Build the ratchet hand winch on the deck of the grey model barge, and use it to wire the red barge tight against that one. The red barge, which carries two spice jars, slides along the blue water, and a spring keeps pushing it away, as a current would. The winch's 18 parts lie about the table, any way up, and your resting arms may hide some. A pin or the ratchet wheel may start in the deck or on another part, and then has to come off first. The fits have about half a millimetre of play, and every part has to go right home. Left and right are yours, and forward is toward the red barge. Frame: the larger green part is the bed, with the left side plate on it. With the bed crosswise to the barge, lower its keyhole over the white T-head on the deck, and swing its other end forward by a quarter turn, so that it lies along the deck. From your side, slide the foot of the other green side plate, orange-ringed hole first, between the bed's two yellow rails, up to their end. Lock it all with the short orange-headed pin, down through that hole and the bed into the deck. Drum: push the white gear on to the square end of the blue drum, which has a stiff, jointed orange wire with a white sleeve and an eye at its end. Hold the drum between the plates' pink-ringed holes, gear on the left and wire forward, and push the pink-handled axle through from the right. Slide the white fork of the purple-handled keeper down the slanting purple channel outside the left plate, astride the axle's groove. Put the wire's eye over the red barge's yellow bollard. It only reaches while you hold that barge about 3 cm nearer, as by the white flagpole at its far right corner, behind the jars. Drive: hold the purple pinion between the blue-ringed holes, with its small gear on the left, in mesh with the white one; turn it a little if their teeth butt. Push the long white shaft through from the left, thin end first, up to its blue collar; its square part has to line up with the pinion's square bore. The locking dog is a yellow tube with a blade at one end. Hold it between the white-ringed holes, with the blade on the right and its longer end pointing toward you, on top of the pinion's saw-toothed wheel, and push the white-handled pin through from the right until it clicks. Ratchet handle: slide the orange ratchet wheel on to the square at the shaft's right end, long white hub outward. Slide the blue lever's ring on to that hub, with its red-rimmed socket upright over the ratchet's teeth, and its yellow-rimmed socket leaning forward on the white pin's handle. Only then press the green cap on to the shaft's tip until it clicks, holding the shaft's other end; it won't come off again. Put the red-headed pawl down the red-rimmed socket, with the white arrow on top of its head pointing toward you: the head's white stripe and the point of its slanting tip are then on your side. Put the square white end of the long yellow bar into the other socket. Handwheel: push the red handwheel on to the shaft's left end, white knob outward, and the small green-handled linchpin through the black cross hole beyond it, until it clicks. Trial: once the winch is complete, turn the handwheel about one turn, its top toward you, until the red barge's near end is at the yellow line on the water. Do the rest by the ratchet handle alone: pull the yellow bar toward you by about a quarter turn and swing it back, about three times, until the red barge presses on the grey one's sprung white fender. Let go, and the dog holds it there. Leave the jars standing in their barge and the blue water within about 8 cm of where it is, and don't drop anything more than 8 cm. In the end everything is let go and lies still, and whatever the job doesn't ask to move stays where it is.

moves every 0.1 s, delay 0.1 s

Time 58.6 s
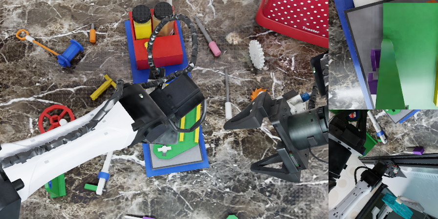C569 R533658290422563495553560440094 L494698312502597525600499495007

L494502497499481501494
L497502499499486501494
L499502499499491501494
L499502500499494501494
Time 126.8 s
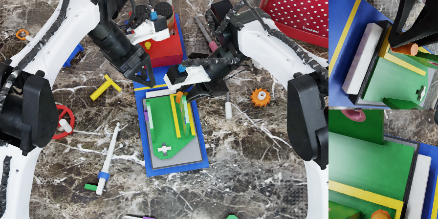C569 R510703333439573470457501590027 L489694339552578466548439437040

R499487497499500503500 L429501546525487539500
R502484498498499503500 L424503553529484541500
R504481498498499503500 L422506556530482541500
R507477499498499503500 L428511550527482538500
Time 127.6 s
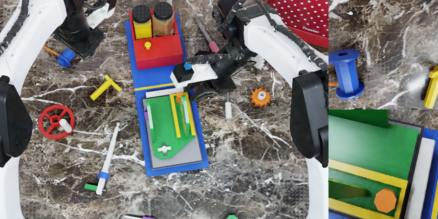C569 R515702334442576470458504591026 L451695359493599511580512441040

R494473500500500508500 L476506516511492511500
R492475499499500508500 L486503512508494507500
R492475499499500508500 L491503509506496504500
R492475499500500508500 L494504508504496503500
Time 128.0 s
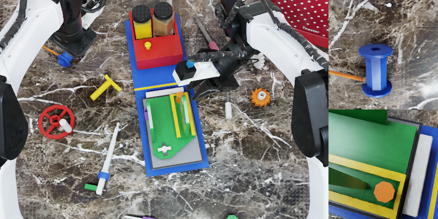C569 R516702335443576470458504591026 L445696362482597518581525447040

R492475499500500508500 L495505507503497502500
R492477499500500508500 L495505506503497502500
R492479499500500508500 L496505506503497502500
R493482499500500507500 L497505505502497502500
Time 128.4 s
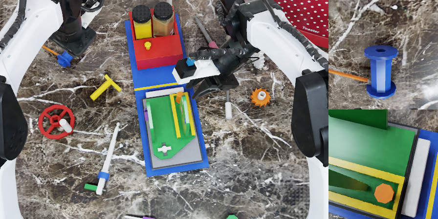C569 R516700335442575469457504590026 L444696363481596519581527448040

R495486499500500505500 L498504503
R497489500501500504500 L499504502
R498492501 L500504501
R499495501 L500504500
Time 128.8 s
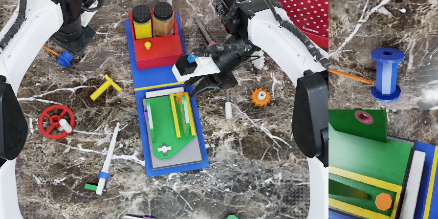C569 R514696334438572469457502590026 L443696364479595521582529451040

L500504499
R500502501 L500504499
R500503501 L500504499
R500503501 L500504499
R501502501 L500504499
R501502501 L500504499
R500502501 L500504499
R500502501 L500504499
R500502501 L500503499
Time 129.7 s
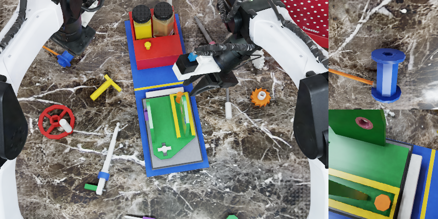C569 R514695335437571469457501590026 L443696364479595521582529451040

R500502501
R500502501
R500502501
R500502501 L500506502501502499500
R501502500 L499511506501503498500
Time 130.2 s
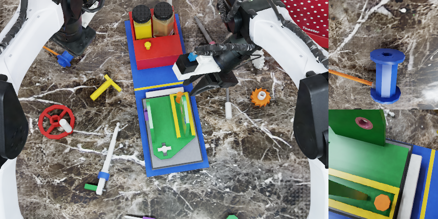C569 R514695335437571469457501590026 L443697364479596521582529451040

R501502500 L497519508501504498500
R501502500 L497521511502504498500
R501502500 L497525510502503498500
R501502500 L499526509501503498500
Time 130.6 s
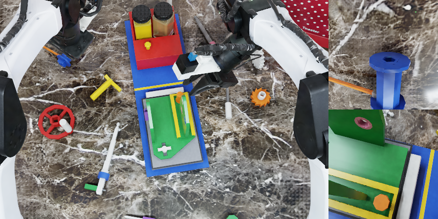C569 R514695335437571470457501590026 L441703365479596520581528449040

R501502500 L500522509501502498500
R501502500 L501517509502502498500
R501502500 L501513507502502498500
R501502500 L501511504
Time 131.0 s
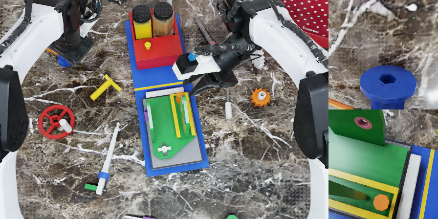C569 R514695335437571470457501590026 L439710366479596519581528449040

R500502500 L502507504
L503504504
L504501504
L503500503
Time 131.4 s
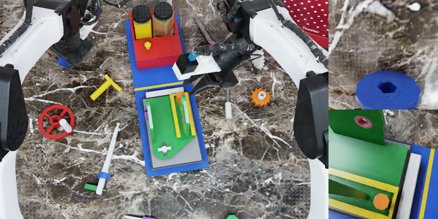C569 R514695335437572470457501590026 L439712366479596520581528448040

L503501503
L503501502
L503501502
L502501501
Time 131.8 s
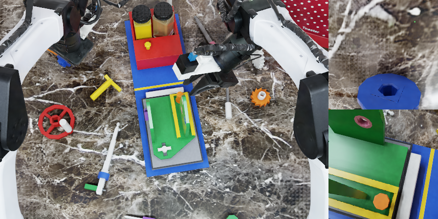C569 R514695335437572470457501590026 L439712367480596521581528448040

hold
hold
hold
L500500499499499500460
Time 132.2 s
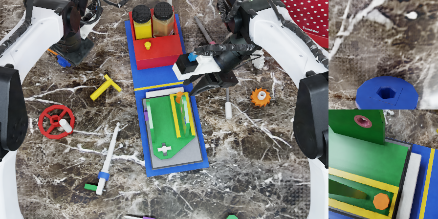C569 R514695335437572470457501590026 L439712367481596521581528448040

L500500499499499500460
L500500499499499500476
L500500500499500500476
L500500500499500500476
hold
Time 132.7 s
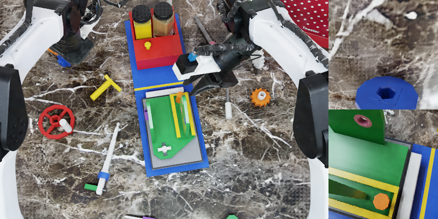C569 R514696335437572470457501590026 L440712367481596521581528448025

hold
hold
hold
R504500502499505496500 L499493496498500500490
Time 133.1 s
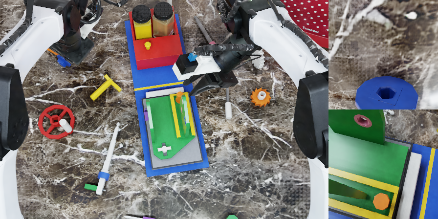C569 R514696335437572470457501590026 L440712367481596520581528448025

R508501506498509493500 L498487493497500501490
R516501510496517488500 L503472491497503503490
R523499512495523484500 L508458491499507505490
R533495516495532481500 L522445485501517509490
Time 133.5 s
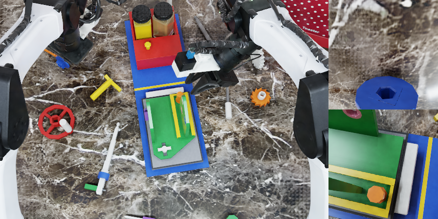C569 R516697337440575473465506594026 L439710365480597516580525446025

R539488518496538479500 L535436476502527513490
R542482521498544480500 L545425464503535517490
R544480523500547480500 L548415459505539518490
R545482523501550482500 L543415454507541519490
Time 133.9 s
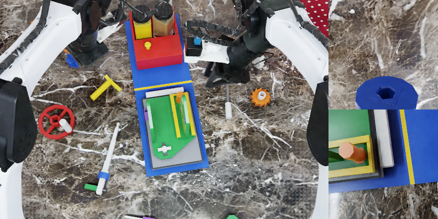C569 R527696341450586488502515599026 L452698358475595519560530426025

R546483523501552484500 L538420451507541521490
R546483522503553487500 L536430446508542523490
R546481522505553489500 L535439442508544525490
R544479521507551492500 L534449439509545526490
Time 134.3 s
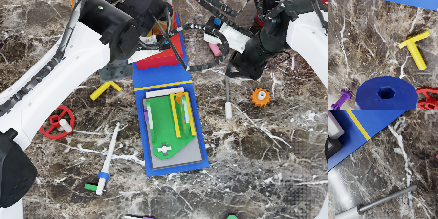C569 R540693346464593507550513586026 L471677342473589536516541410025

R543478521509549493500 L533453439511545525490
R539479518510544495500 L531462440514544524490
R535480516511539497500 L531468441516544523490
R529481513511532498500 L529478443518543522490
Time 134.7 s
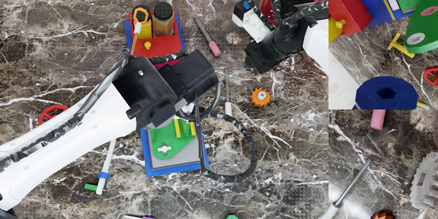C569 R551690350479595523582504556026 L486668320476581554461543419025

R525481512510527499500 L530484445519542519490
R519481510510521499500 L525491450519537515490
R516483508509516500500 L522494455519533512490
R511485505508510500500 L515493464517527508490
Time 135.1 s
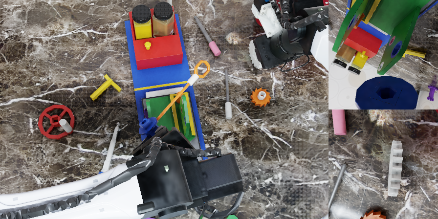C569 R557688351487594531593501535026 L497670299489570570420535452025

R508486504507506500500 L510492470516522505490
R505487504507503500500 L505489479513516502490
R504487504506503500500 L501488485511512500490
R504487504506502500500 L499485494508507498490
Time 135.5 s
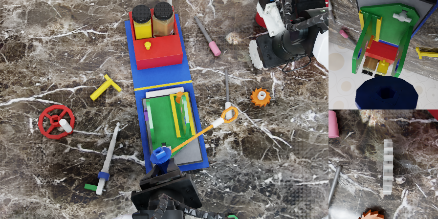C569 R558688351489594532595501531026 L501674287500563577407529476025

R504487504507502500500 L498483500507503496490
R504487504507502500500 L498482503506501495490
R504488504506502500500 L497482503506501495490
R503491504504502500500 L497483502506501495490
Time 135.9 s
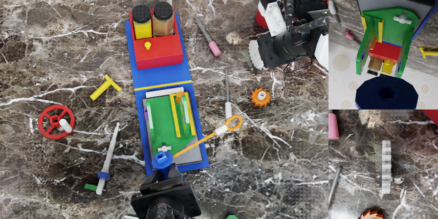C569 R558686352489593535595500530026 L502674286502562579406528480025

R502497503 L497483502506501495490
L498486502505501496490
L499491501503500498490
L500498501
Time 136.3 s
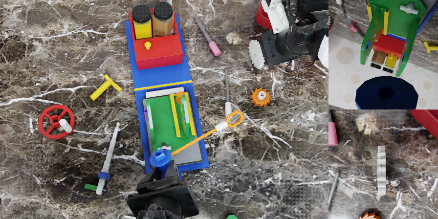C569 R559684353489592538596499529026 L501670286505558581407532482025

hold
hold
L500502499
L500502499
L500502499
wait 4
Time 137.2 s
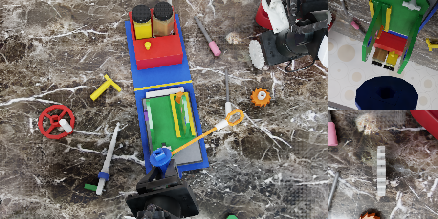C569 R559684353489592538596499529026 L501669287505557582407533483025

R498506504501499501500
R496511509502499502500
R496519512502499502500
R496526514502499502500
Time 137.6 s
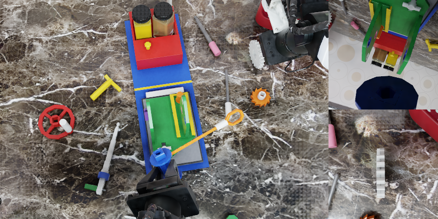C569 R559685354489591540596499529026 L501670287505557582407533483025

R496532513
R495533512
R494527511500498502500
R493522511
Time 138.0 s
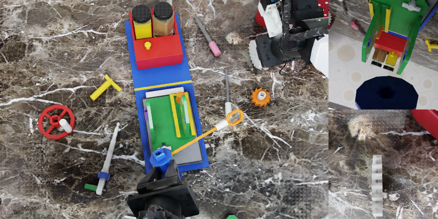C569 R559693356489591540596499528026 L501670287505557582407533483025

R493518508499498502500
R494517505
R495514502498498501500
R495510501
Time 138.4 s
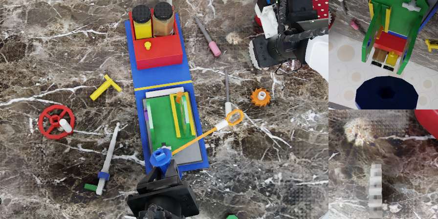C569 R558697358489591540596499528026 L501670287505557582407533483025

R495508500
R495508500
R495508500
R495507499
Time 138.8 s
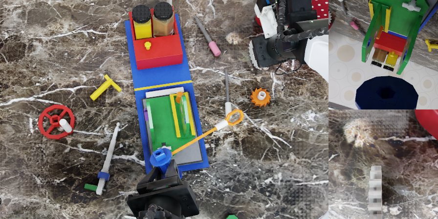C569 R558698359489591540596499528026 L501670287505557582407533483025

R496505499
R498502499
hold
hold
